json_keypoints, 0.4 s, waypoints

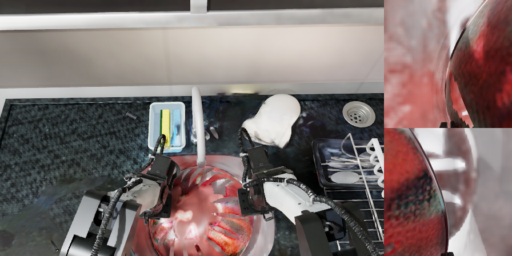R 358 -147 -34, 10 0 -100, 10 -99 1, 0. L 365 139 -83, 9 13 -99, -6 -99 -14, 3. Camera 77 19 912, 49 0 -87, -2 -100 -1
{"right": {"points": [346.0, -147.0, 85.9, 356.7, -137.4, -33.6, 358.7, -157.3, -33.4]}, "left": {"points": [354.2, 123.0, 35.3, 364.1, 127.3, -84.8, 365.4, 150.1, -81.6]}}

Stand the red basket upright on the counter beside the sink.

{"right": {"points": [357.5, -147.7, 70.3, 356.1, -142.4, -50.0, 359.8, -162.1, -49.2]}, "left": {"points": [348.6, 120.1, 26.4, 357.3, 122.2, -93.8, 358.3, 145.6, -91.0]}}
